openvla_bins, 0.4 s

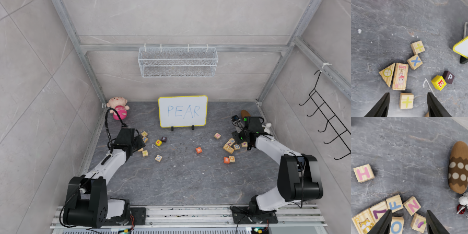R 362 99 950, 0 2 100, 91 -42 0, 47. L -210 146 907, 5 3 100, 88 -47 -3, 54. Camera 884, 1 -63 -77

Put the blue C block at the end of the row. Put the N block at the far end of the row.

138 126 136 85 122 94 127 156 136 121 89 125 97 145
